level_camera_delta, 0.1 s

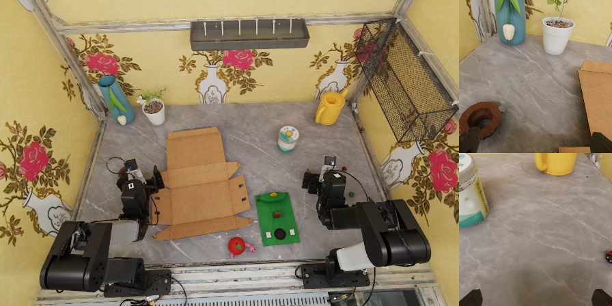R 321 860 470, 12 47 87, 99 -3 -13, 88. L -323 811 457, -21 30 93, 97 -2 23, 88. Camera 919, -1 84 55, 100 2 0

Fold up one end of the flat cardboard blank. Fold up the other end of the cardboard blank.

R496489499499499501500 L501501497495503496500
